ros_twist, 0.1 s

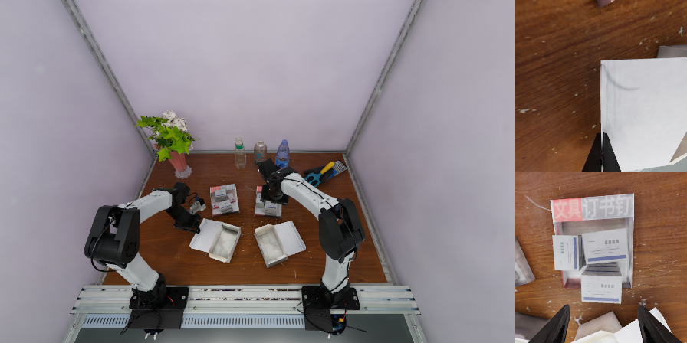R 353 -115 126, 27 3 -96, -14 -99 -7, 66. L 245 212 47, -14 -35 -93, -28 -88 38, 1. Camera -120 -47 889, 64 0 -77, 0 -100 0

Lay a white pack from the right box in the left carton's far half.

right_twist: {linear: {x: 0.000, y: 0.000, z: 0.000}, angular: {x: 0.00, y: 0.00, z: 0.00}}
right_gripper: {position: 0.065}
left_twist: {linear: {x: -0.024, y: 0.006, z: 0.019}, angular: {x: -0.29, y: 0.10, z: 0.20}}
left_gripper: {position: 0.000}
